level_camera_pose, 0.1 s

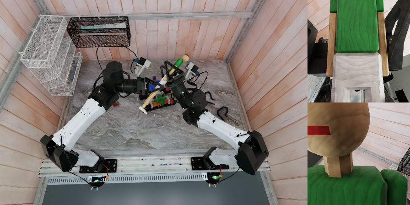R 40 515 460, -52 -51 69, -12 84 53, 90. L 17 549 377, 100 7 -2, 5 -86 -51, 54. Camera 966, -1 87 49, 100 1 0
R510629365448449569488584553090 L504637344600507498505414449054

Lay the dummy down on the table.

R510630366448452571490586551090 L502636352599506512512416447012
